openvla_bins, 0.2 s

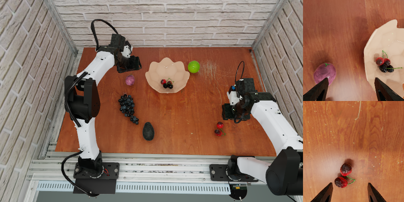R 358 67 830, 2 28 96, 100 4 -3, 51. L -90 -176 951, 41 7 91, 91 -8 -41, 70. Camera 862, -2 -50 -86

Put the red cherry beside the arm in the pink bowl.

123 132 128 125 126 126 139 135 131 132 115 134 122 174
